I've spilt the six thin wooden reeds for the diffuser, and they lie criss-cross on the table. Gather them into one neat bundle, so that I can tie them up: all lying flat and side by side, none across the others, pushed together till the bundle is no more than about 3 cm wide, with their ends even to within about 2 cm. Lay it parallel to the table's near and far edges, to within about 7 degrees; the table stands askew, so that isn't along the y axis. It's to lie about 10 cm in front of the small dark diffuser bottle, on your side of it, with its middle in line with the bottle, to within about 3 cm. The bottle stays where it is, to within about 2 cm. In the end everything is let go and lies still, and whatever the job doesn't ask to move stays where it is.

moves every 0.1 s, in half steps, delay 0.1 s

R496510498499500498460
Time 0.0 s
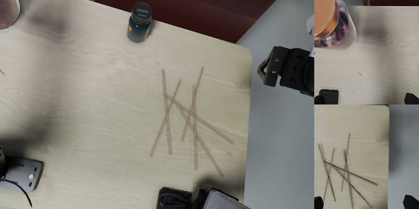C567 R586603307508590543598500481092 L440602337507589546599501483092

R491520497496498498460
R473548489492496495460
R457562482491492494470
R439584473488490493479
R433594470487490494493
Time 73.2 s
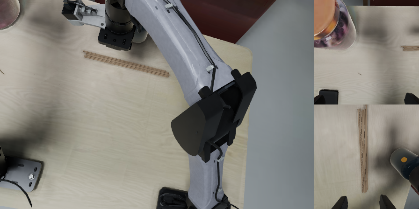C567 R506637339504598518519481596038 L440602337507589546599501483092

R499502503
R499502503
R499502503
hold
R499502503
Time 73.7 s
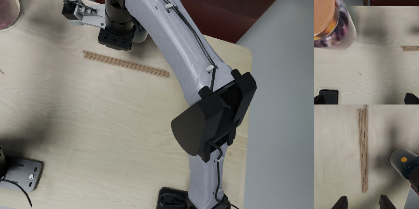C567 R506637339504598518519481596038 L440602337507589546599501483092

R499502503
R499502503
hold
hold
hold
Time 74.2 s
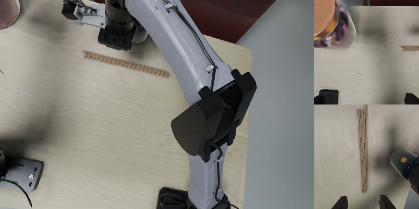C567 R506637339504598519519481596038 L440602337507589546599501483092

done
